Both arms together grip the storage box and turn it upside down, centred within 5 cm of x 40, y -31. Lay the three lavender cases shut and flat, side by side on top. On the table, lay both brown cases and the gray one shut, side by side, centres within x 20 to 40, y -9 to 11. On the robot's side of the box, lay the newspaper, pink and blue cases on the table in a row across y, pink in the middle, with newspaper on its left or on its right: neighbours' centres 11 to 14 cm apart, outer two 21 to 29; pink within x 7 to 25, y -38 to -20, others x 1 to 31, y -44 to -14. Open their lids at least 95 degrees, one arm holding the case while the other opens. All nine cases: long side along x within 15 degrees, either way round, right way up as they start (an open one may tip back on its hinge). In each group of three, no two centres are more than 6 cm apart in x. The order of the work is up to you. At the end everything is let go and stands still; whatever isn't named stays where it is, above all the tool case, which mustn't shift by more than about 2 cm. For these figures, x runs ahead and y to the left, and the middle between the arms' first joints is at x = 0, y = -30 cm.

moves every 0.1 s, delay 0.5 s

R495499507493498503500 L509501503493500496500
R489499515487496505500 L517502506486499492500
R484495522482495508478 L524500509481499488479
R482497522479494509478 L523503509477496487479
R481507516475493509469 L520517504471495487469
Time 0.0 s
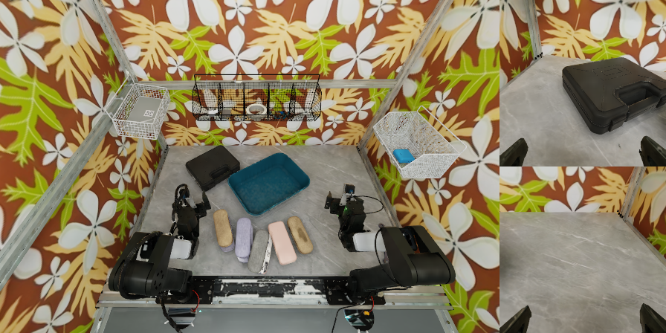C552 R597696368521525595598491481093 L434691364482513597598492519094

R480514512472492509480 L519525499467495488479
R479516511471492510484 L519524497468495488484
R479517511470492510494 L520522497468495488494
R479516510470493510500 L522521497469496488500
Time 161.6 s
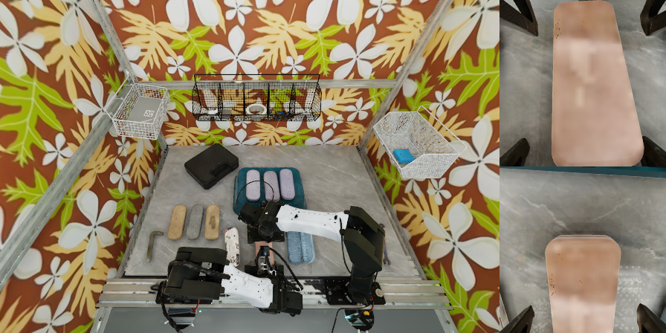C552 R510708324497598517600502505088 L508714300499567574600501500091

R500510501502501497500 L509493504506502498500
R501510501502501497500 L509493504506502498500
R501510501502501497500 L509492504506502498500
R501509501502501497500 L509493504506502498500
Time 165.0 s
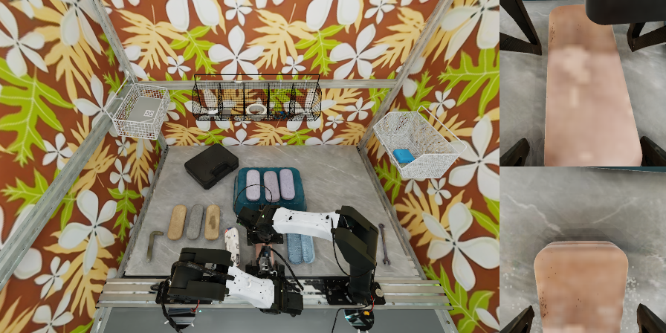C552 R510713324500598518600499505088 L509716301500564577600502499091

R497497504501500502485 L501501500499499499484
R498497504501500502489 L501500500499499499489
R499495504500500507489 L501500500
R500493504500500511489
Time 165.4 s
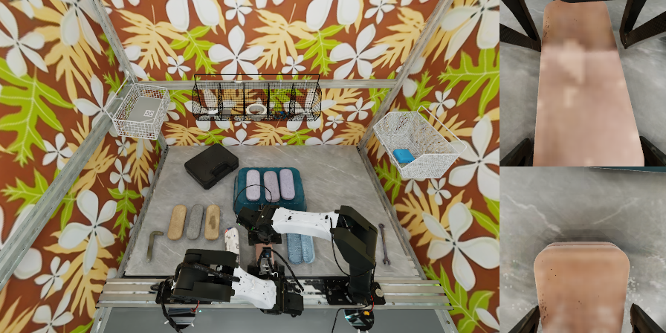C552 R510713324500598518600499505077 L509718302500563578600501499086

R501491503499500518489 L501499500
R501489502499499522490
R501489502499499524490 L501499500500499500504
R500488502499498524490 L501498500
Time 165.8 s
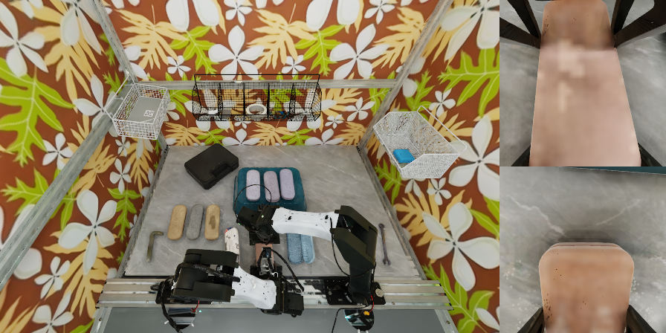C552 R510713324500598519600499505067 L510718302501562578600500499068

R501488502499498524490 L501498500
R500488502499498525490 L501498500500499499500
R500488502499498525490
R500488501499497525490 L500498500
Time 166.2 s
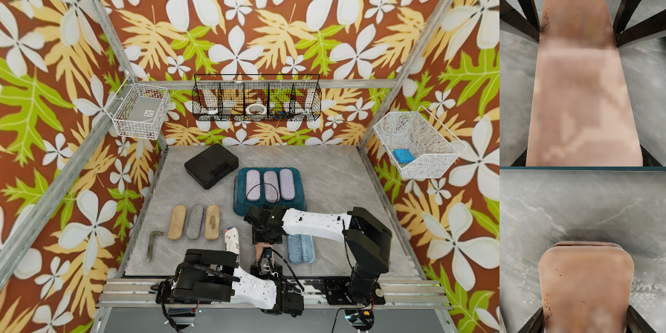C552 R510712324485597519599515504067 L510718302501563578600501498069

R500489501499497525490
R501489501500497525490
R502490501500497526490
R502490501500497525490 L499499500500500500500
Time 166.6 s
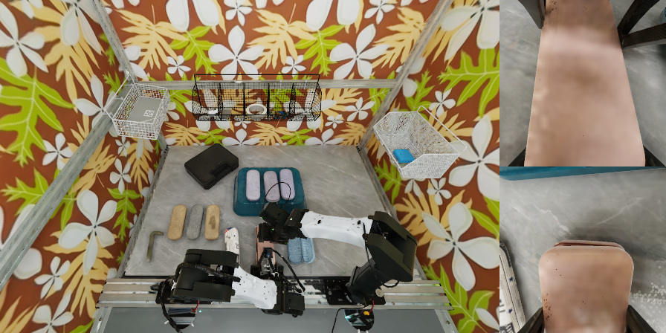C552 R512710324464591518593537502067 L511717302501563578600500499071

R503491501500498525490
R503491501501498525490
R503492501501498522490 L499499500500500500508
R503493500501498518490
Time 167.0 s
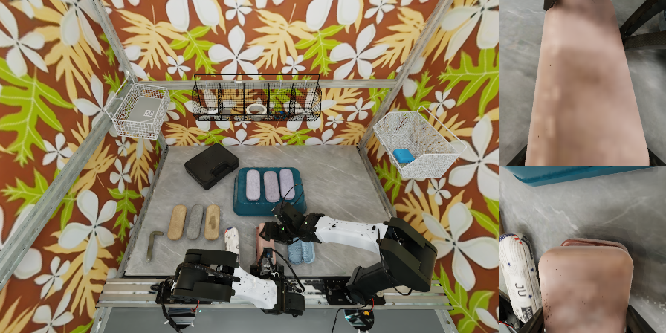C552 R513708325446582517584555501067 L511717302501562578600500499073

R502494500502498512490
R501495500502498508490
R500496501502498505490
R500496501502498504490
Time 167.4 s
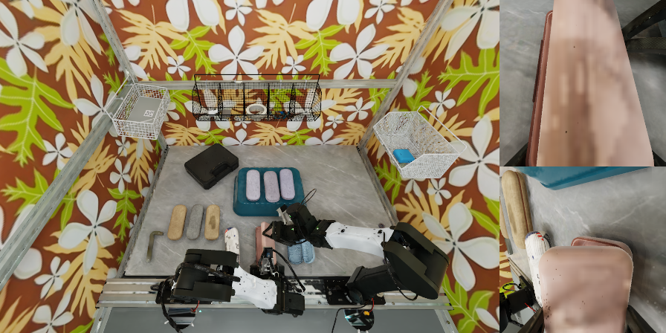C552 R515707325426565516566575499067 L511717302501563578600500498076

R500496501502498504490
R501496501502498503490
R501496501502498503490
R501496501502498503490
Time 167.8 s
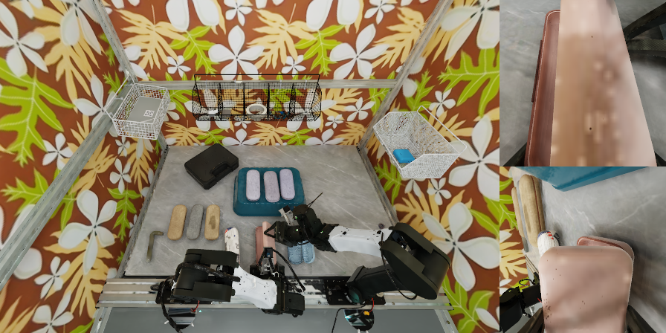C552 R515706325420558517559581499067 L511717302501563578600500498077

R501496501503498503490
R501496501503498503490
R501496501503498503490
R501496501502498503490
R501496501503498503490
R500496501503498503490
R500496501503498503490
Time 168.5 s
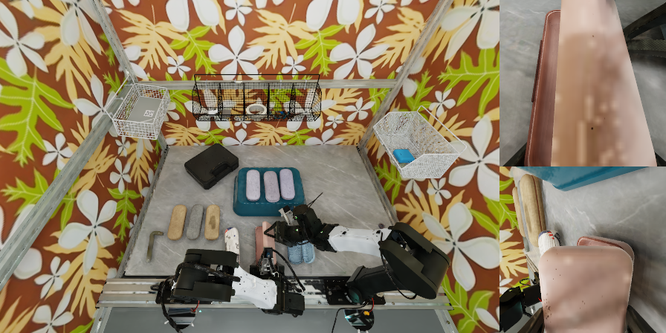C552 R515706325420558516558581499067 L511717302501563578600500498077

R500496501503498503490
R500496501503498502490
R501496501503498502490
R501496501503498502490
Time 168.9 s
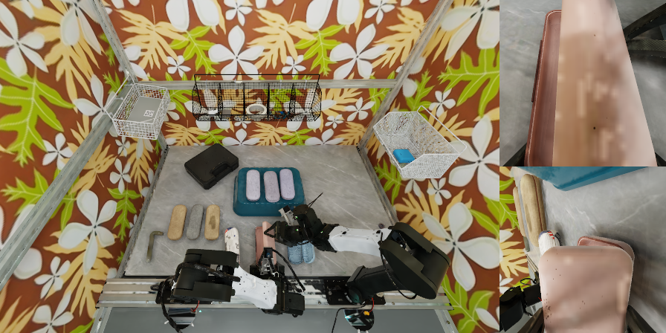C552 R515706325420557516558582499067 L511717302501563578600500499077

R501496501503498502490
R501496501503498502490
R501496501503498502490
R501496501503498502490
R501497501503498502490 L499500500500501501514
R500497500503499501490 L499500500500501502505
R499498500
R498497500 L500501500500501503495
R499498500 L499501500500501503500
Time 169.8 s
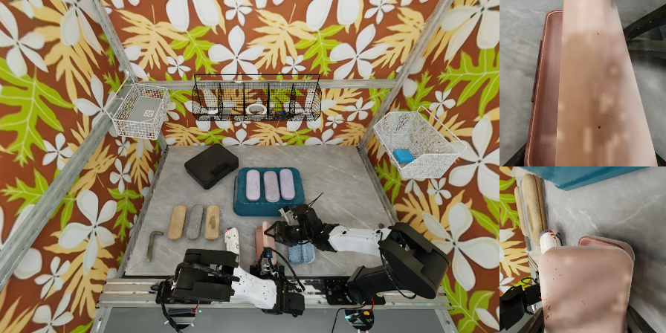C552 R515706325419557516557582499067 L511717302502563578600499499077

L499501500499502503500
L499501500499502504500
R499499499501500500514 L499500498500502504508
L499500497500502504508
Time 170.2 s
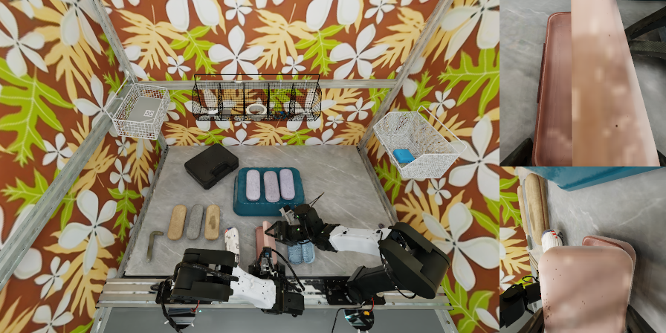C552 R516705325418555516556583501067 L511717302502563578600497500083

R500498500500500500513 L499495483499502503506
R499497501 L500490470
R498497500500501499511 L498487469496500497487
R497497500499501497510 L495487476493498493486
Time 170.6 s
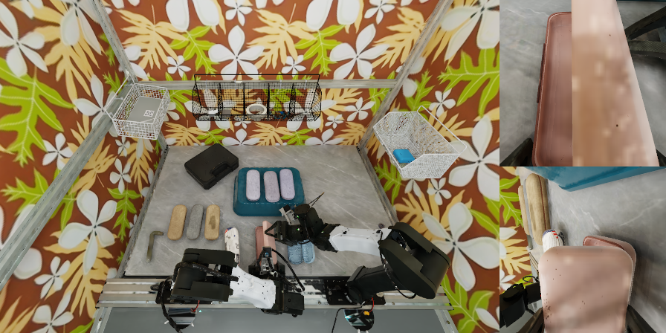C552 R515705325418555516556583501068 L511717302502563578600497500084

R496497501500501493506 L488491489490495491475
R494496502500501489500 L484495496489495490482
R492494502501500486500 L483500497488496491474
R494496501501501484500 L486502498487496490483
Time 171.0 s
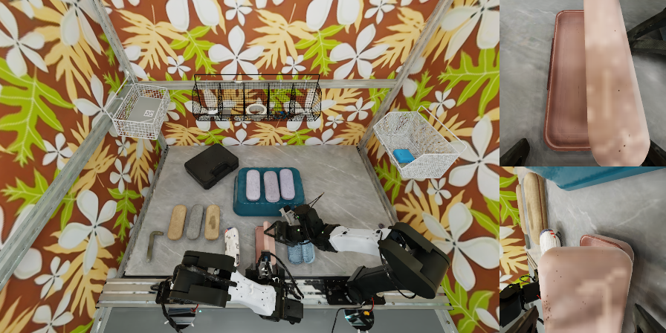C552 R516706325419556516557582503083 L509715297503562579600498498088

R497499500500502482500 L492503501486496488475
R499503499499502481500 L495503505487497488484
R501504499499502482500 L500506512489499492491
R502506499498502484500 L506509516492502496500
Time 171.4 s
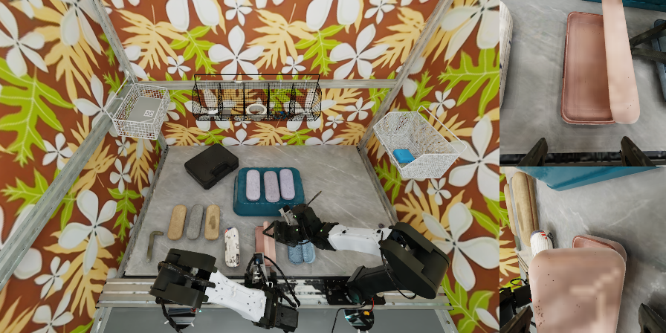C552 R516707325423561516562578502091 L506709294507565576599487501061

R504507498498502487500 L510510517494504499500
R502505498498502489500 L512510513495506500500
R500503499499502492500 L514508509496507499500
R498501499499502490500 L515508506496507499500
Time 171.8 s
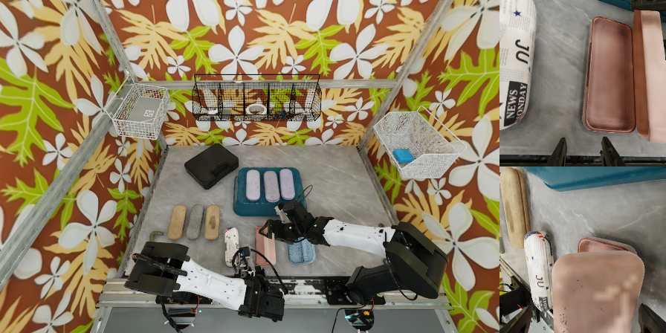C552 R513705326433572517574567505091 L498707297511571570596474511029

R497500500499502489500 L515509505497506499500
R497500500500502488500 L514509503497506500500
R499501500500502486495 L513508501497506500500
R501503499500502483495 L512507499497505501500
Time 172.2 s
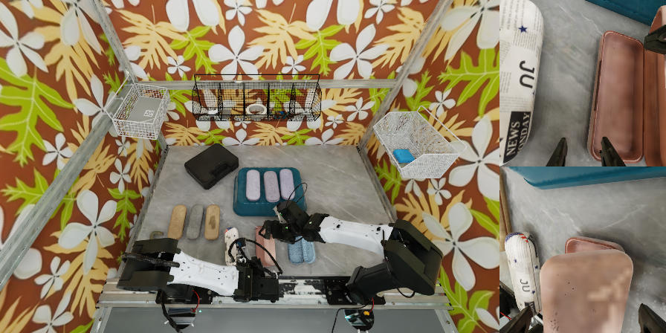C552 R514707325443580517582558505091 L497709303510573568595472515029

R501504499499502482495 L511507498497505501500
R502504499500503481500 L511506498497505501500
R503506498500503483494 L511506498497505501500
R504508497499503485494 L510506498497504501500
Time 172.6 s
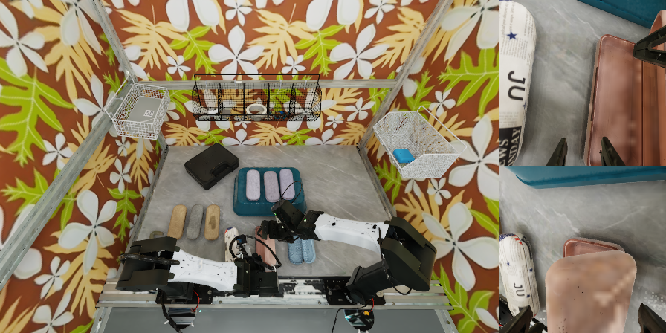C552 R513707326450585518587550505090 L498710306512573568595471514029

R504506498499504490500 L510506498497504501500
R504504499499504493500 L510506498497504500500
R502500499499504496500 L510506498497504501500
R499499499499504498500 L510506498497504501500
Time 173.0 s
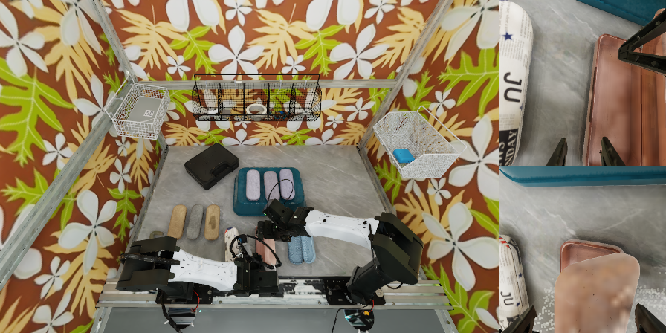C552 R512708326463591518593536507084 L498710306513573567595471513029

R498499499499504498500 L510506498497504501500
R497499500500504499500 L510507498497504501500
R497498500500503499500 L510506498497504501500
R497498499500503499500 L509506498497503500500
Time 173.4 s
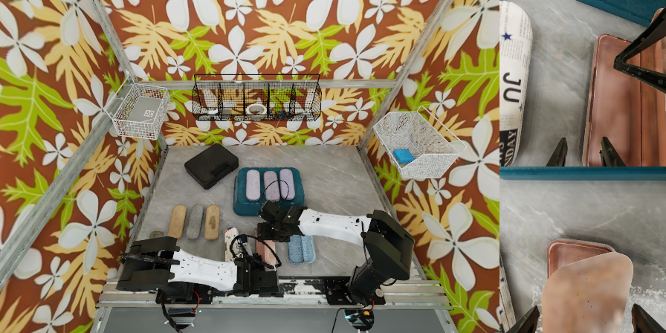C552 R513710325472594518596528507080 L498710306513573567595471513029

R497499499499503499500 L508505498498503500500
R497499499499503499500 L508504498498503500500
R497498499499503499500 L507504498498503501500
R497498499499503499500 L507505498498503501500
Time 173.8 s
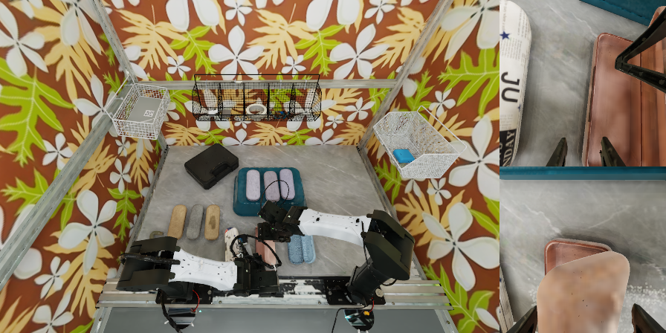C552 R514710325472594518596527507080 L498710306513573567595472512029

R497499499499503499500 L507504498498503501500
R497498499499503499500 L507504498498503501500
R497498499499503499500 L507504498498503501500
R497498499499503499500 L507504498498503501500
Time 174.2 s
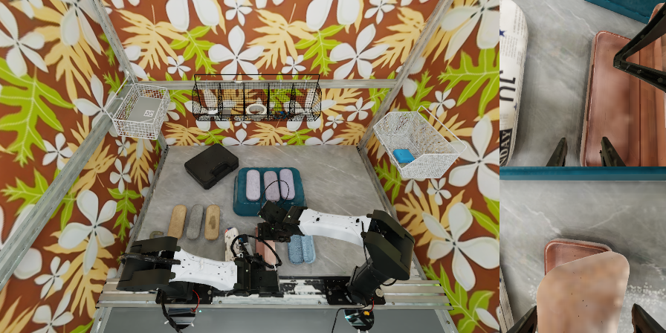C552 R514710325473594518596527507080 L499710306514573566595471512029

R497498499499503499500 L507504498498503501500
R497498499499503499500 L506503499
R497499499500503499500 L506501500
L505500500
L504499500
L504499500
L503499500
L503499500
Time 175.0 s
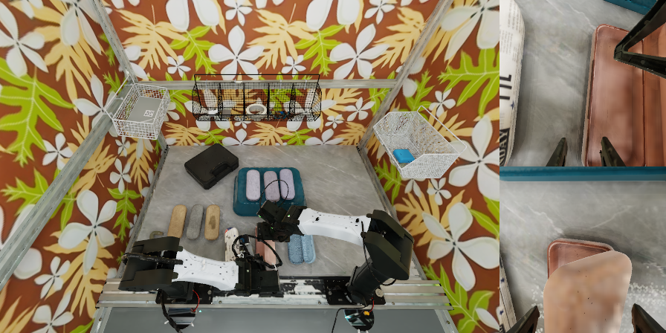C552 R513709325473594518596527506080 L499712305514575565596473510029

L503499500
L503499500
L503499500
R500500501 L503504502500504499500
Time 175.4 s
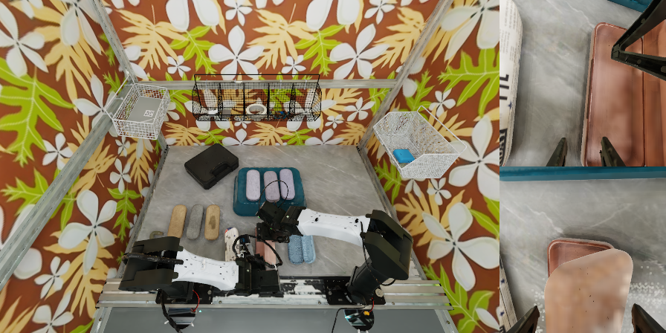C552 R513710325474595518596526504080 L500712305514575565596474510029

R501500500500501500500 L502510504500507499500
L502514504500507499500
R502500501500502500500 L501516502500505500500
R502500500500503500500 L504510500500503499500
R503500500 L504506500
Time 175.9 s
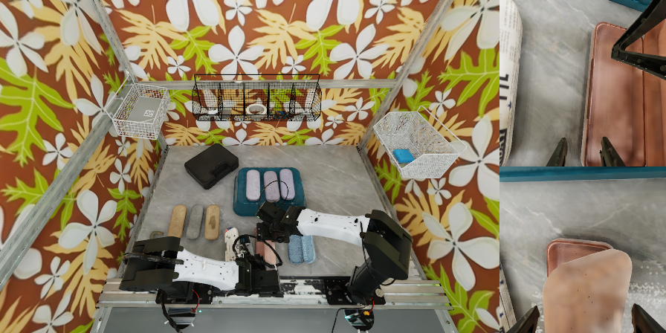C552 R513710325474595519597526504080 L500712305514575565596474510029

R503500500 L500504500500501500487
R503500500500502500500 L498503500500501500487
R504500500500503500500 L497503500500500501485
R504500500 L497503500500500501491
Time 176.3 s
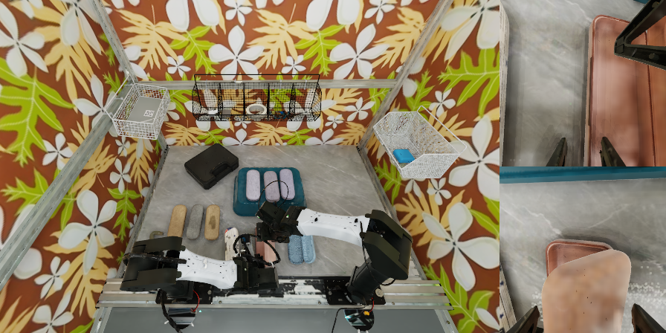C552 R513710325474595519597526503080 L500715306517575564596473505029

R505499499 L496502500500500501489
R506499499500502500500 L496502500500500501495
R511496499 L496502500
R516493499 L497502500
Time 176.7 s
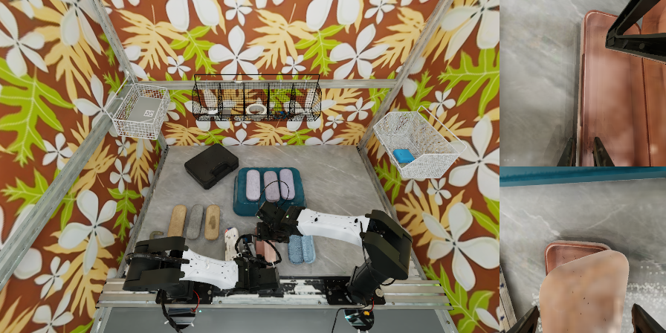C552 R513710326475595519597526501080 L502716306519575563596472504017

R522488499500502500490 L497502500
R525485498500501501490 L496502500
R527485499500501501480 L497502500
R527488498500500500485 L497502500
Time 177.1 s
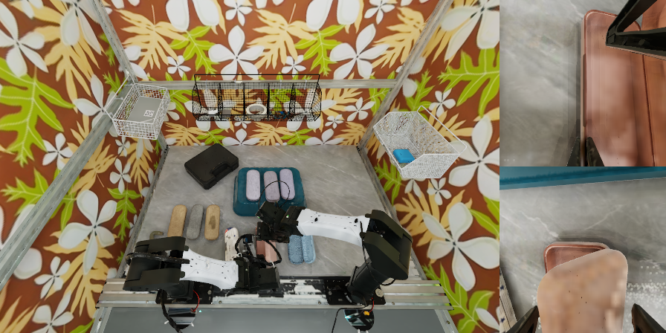C552 R514710326475595520597525499080 L502716306519575563596472503005

R523494496499499499492 L496502500
R522499496498499499493 L496502500
R520501496498498499493 L496502500
R519501495 L497502500
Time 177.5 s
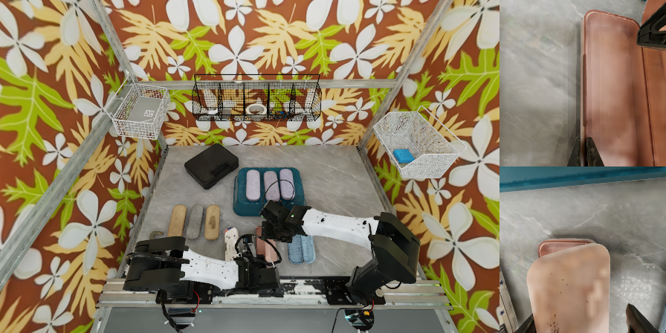C552 R517707325475595520597526497070 L502716306519575563596472503005

R517500495 L496502500
R513500495 L496502500
R513500495 L496502500
R513501496 L497502500
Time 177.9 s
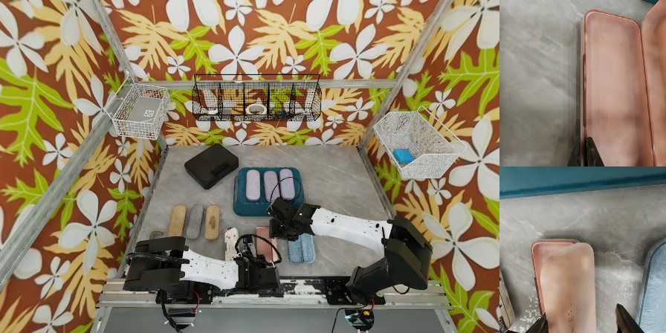C552 R523704326476595521597526496051 L502716306519575563596472503005

R513501496 L497502500
R510501496 L496502500
R507500496 L496502500
R505499496 L496502500
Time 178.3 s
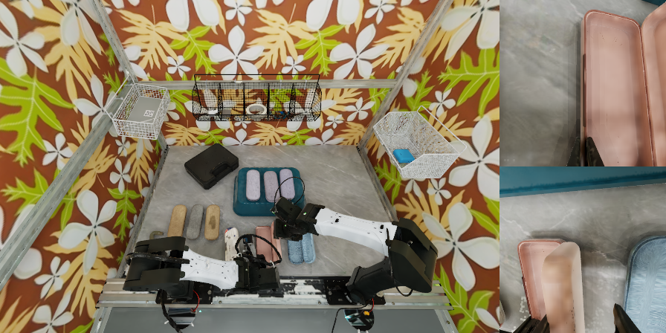C552 R526705326477595521597524497050 L502716306519575563596473503005

R505499497 L497502500
R505499497 L496502500
R505498497 L497502500
R505498497 L497502500
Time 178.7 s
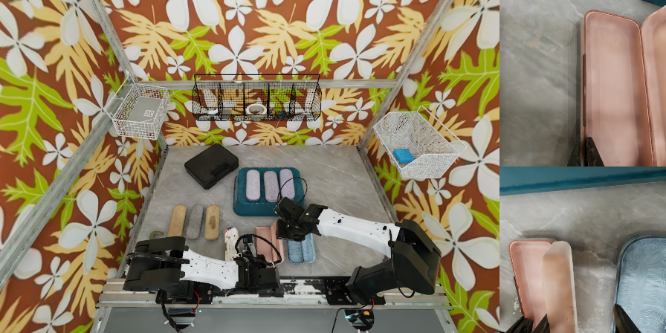C552 R528705326477595520597524497050 L502716306519575563596473503005

R504498497 L497502500
R504499497 L497502500
R504499497 L497502500
R504498497 L497502500
R505499497 L497502500
R505499497 L497502500
R505499497 L497502500
R504499497 L497502500
R504499497 L497502500
R504499497 L497502500
R504499498 L497501500
R504499498 L497501500
R504500498 L497501500
R504500498 L497501500
R504500498 L497501500
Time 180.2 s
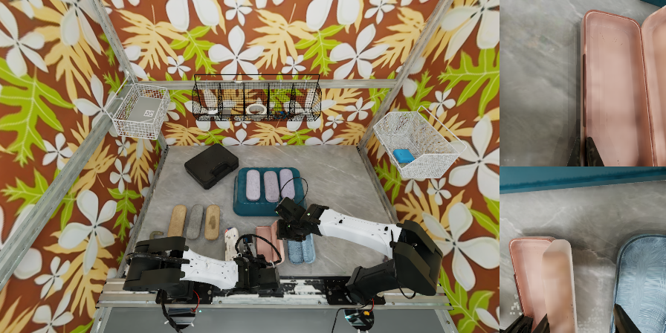C552 R529705325476595520597525497050 L502716306520575564596472503005

R504500498 L497501500
R504500498 L497501500
R504500498 L497501500
R503500498 L497501500
R503501498 L496501500
R503501499 L497501500
R503501499 L497501500
R501500499 L496498500500499501514
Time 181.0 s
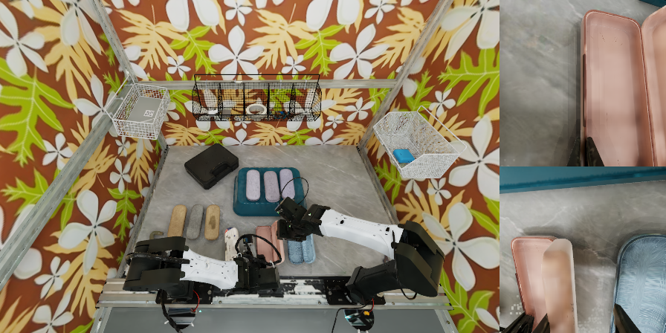C552 R529705325475595520597526498050 L502716306520575564596472503005

R500499499 L496495500500499501507
R499497499 L497492500500499501515
R496495501 L502487500500500499507
R496488502 L504482500500500499516
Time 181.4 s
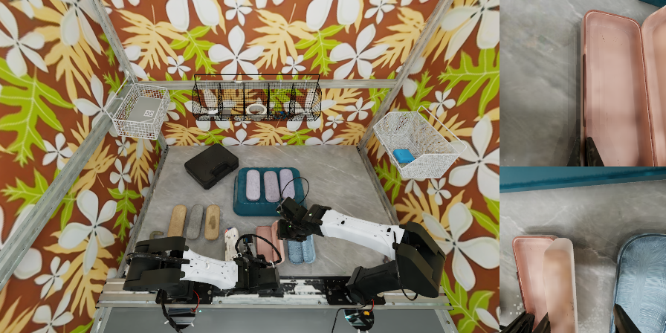C552 R529705325474595520596527498050 L503716306520574564596471503005

R495482503 L507477500500500497511
R493471504 L511466499501500496506
R492464504 L515457499501500495500
R481464504502501499504 L513451497501500496500
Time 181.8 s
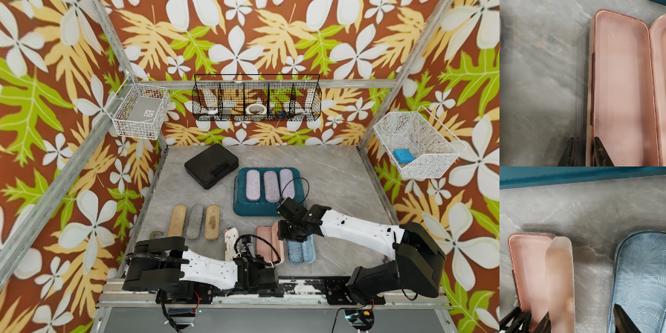C552 R530705324475595519597525498050 L500716306518575563597474504019

R471469502502500496500 L507450496502501498500
R461483500501499493527 L494463494504501502538
R458499499499500490525 L484475493506502505538
R459507500499501489513 L478483494507501507520
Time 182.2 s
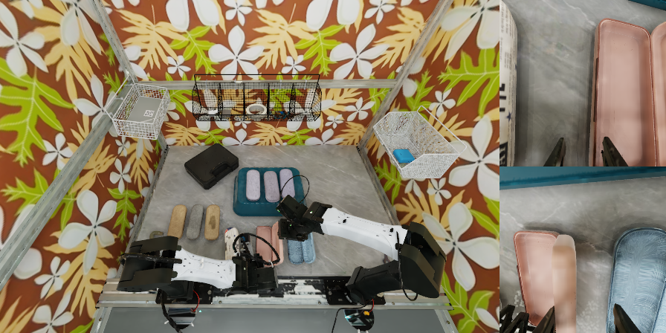C552 R529701324476595518597525498050 L499712306516576563597476504031

R472506501500502491500 L485486498507500504500
R471505501501502492500 L479491499509500506512
R468506501502501492500 L472496497510501508512
R457508502502500491500 L466499495512502510506
